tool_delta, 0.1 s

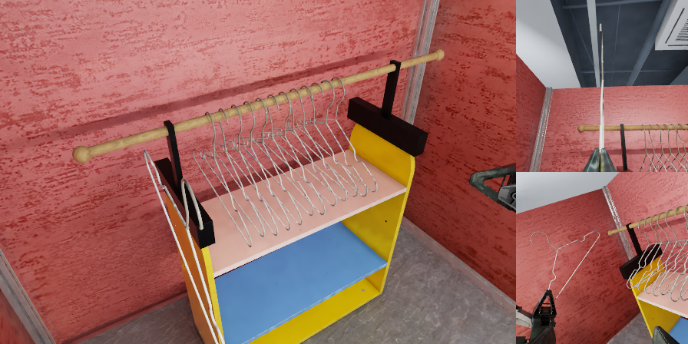R 302 318 405, -97 -19 12, 4 39 92, 70. L -37 377 195, -29 -79 54, 88 1 48, 2. Camera 952, -2 57 82, 100 3 0

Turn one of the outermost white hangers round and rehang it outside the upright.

R495499502500498510501 L491500499501495499498
